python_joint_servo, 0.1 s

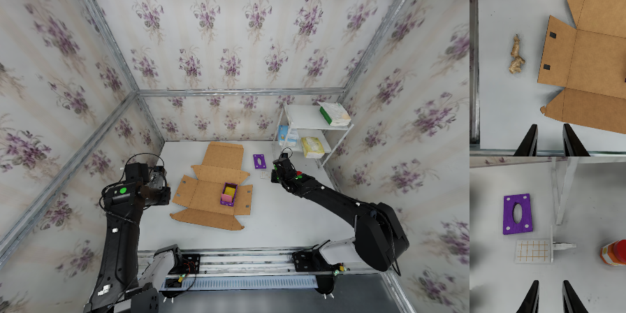R joints 27 87 56 -19 24 25, 378 -186 129, 71 -10 -70, -13 -99 0, 25. L joints 15 60 65 -71 6 13, 219 346 202, 42 1 -91, 1 -100 -1, 26. Camera -56 59 788, 64 -1 -77, -2 -100 1
right.servo_j([0.472, 1.516, 0.971, -0.329, 0.420, 0.444])
right.gripper.move(0.025)
left.servo_j([0.264, 1.051, 1.140, -1.243, 0.101, 0.232])
left.gripper.move(0.026)

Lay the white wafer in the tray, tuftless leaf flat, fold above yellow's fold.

right.servo_j([0.473, 1.517, 0.974, -0.358, 0.423, 0.443])
right.gripper.move(0.026)
